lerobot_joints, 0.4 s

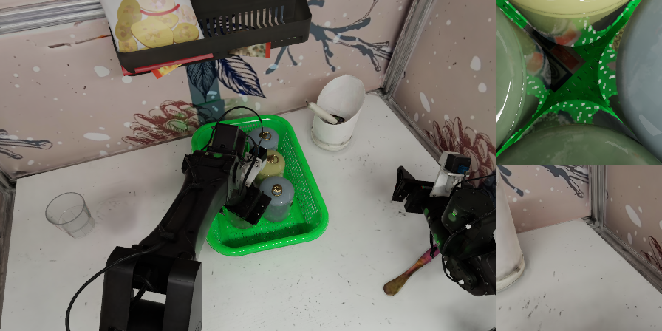R joints 0 87 12 64 22 8, 354 -370 128, 91 -38 -19, -40 -92 -7, 87. L joints -30 132 111 -49 10 21, 449 19 70, 21 -30 -93, -80 -60 1, 87. Camera 68 131 717, 58 -19 -79, -32 -95 0
{"right_j1.pos": 0.3, "right_j2.pos": 87.0, "right_j3.pos": 12.0, "right_j4.pos": 64.5, "right_j5.pos": 22.2, "right_j6.pos": 8.5, "right_grip.pos": 100, "left_j1.pos": -29.8, "left_j2.pos": 131.5, "left_j3.pos": 111.2, "left_j4.pos": -48.9, "left_j5.pos": 9.8, "left_j6.pos": 21.4, "left_grip.pos": 100}

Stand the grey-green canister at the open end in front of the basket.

{"right_j1.pos": 0.3, "right_j2.pos": 87.0, "right_j3.pos": 12.0, "right_j4.pos": 64.5, "right_j5.pos": 22.2, "right_j6.pos": 8.5, "right_grip.pos": 100, "left_j1.pos": -29.8, "left_j2.pos": 132.0, "left_j3.pos": 111.3, "left_j4.pos": -48.4, "left_j5.pos": 9.1, "left_j6.pos": 20.7, "left_grip.pos": 100}
